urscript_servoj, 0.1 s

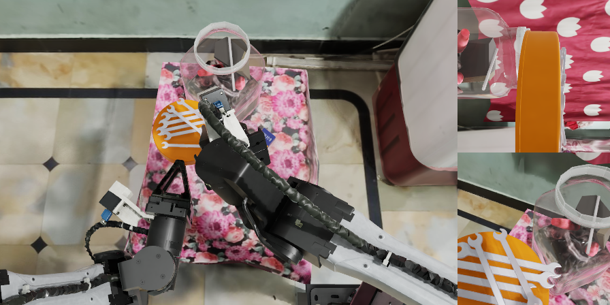R joints 57 73 57 -20 28 18, 269 -9 326, 78 34 -52, 41 -91 1, 29. L joints -74 83 15 64 -66 -93, 223 54 258, 99 -14 -3, 3 -2 100, 19. Camera 32 -37 919, 32 1 -95, 0 -100 -1
servoj([0.9974, 1.2727, 0.9970, -0.3536, 0.4937, 0.3165]) # right
rq_move(175) # right
servoj([-1.2996, 1.4572, 0.2629, 1.1150, -1.1512, -1.6302]) # left
rq_move(202) # left

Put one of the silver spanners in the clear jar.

servoj([0.9552, 1.3410, 0.9777, -0.2215, 0.4584, 0.2744]) # right
rq_move(178) # right
rq_move(255) # left
